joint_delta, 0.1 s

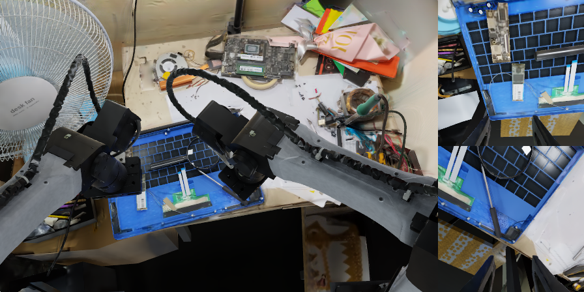R joints 50 106 83 -64 5 6, 239 -46 105, 11 -1 -99, 69 -72 9, 42. L joints -26 85 55 -54 -1 -30, 237 196 82, 10 -3 -99, 7 -100 3, 48. Camera 29 17 810, 36 -1 -93, -4 -100 0

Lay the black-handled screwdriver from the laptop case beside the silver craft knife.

R518551506523487474496 L491536486527513479497
